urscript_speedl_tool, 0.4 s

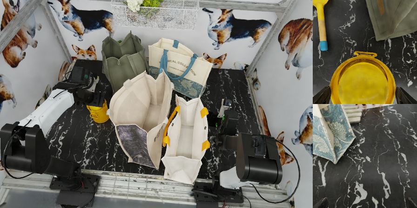R 321 815 512, 6 47 88, 99 11 -12, 94. L -276 741 530, 8 88 47, 99 0 -15, 78. Camera 884, 2 82 57, 100 -2 0

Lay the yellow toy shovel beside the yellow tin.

speedl(in_tool([0.000, 0.000, 0.000, 0.00, 0.00, 0.00]), a=5) # right
rq_move(0) # right
speedl(in_tool([0.087, -0.110, -0.005, 0.06, 0.03, -0.07]), a=5) # left
rq_move(75) # left
